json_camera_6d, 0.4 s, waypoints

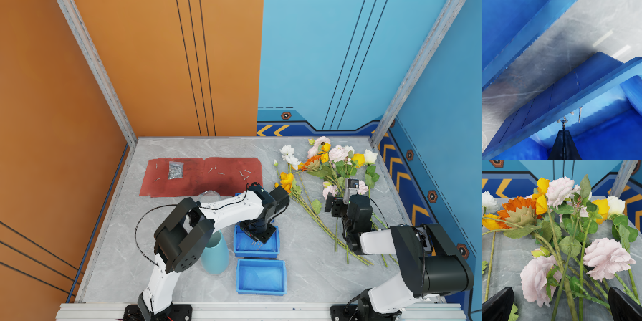R 375 130 947, 14 -43 89, 99 6 -13, 94. L 54 264 887, 0 64 77, 77 49 -41, 1. Camera 900, -1 -63 -77
{"right": {"position": [0.375, 0.130, 0.947], "rotation": [-0.004, -0.899, -0.438, 0.990, 0.059, -0.130], "gripper": 0.094}, "left": {"position": [0.054, 0.264, 0.887], "rotation": [0.634, -0.591, 0.498, 0.773, 0.487, -0.406], "gripper": 0.001}}

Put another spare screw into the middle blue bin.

{"right": {"position": [0.375, 0.130, 0.947], "rotation": [-0.004, -0.899, -0.439, 0.990, 0.059, -0.130], "gripper": 0.094}, "left": {"position": [0.054, 0.264, 0.887], "rotation": [0.634, -0.591, 0.498, 0.773, 0.487, -0.406], "gripper": 0.020}}
